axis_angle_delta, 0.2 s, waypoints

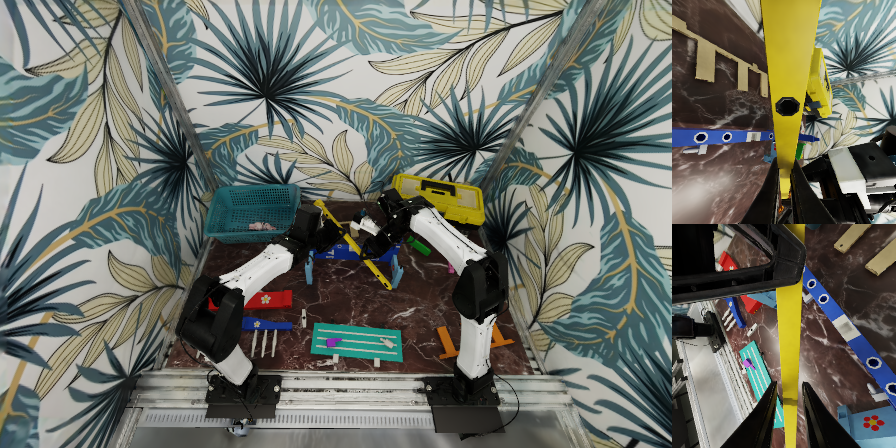R 346 -37 174, -10 55 -83, 74 -51 -44, 29. L 407 37 207, 56 -65 -51, 9 -56 82, 12. Camera -114 68 893, 63 -1 -78, 0 -100 2

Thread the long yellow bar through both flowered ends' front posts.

right position: 0.1 0.0 0.1; rotation: 0.68 -0.69 0.25 0.1; gripper: 2.9
left position: -0.1 0.1 0.0; rotation: 0.70 0.71 -0.11 0.3; gripper: 0.0
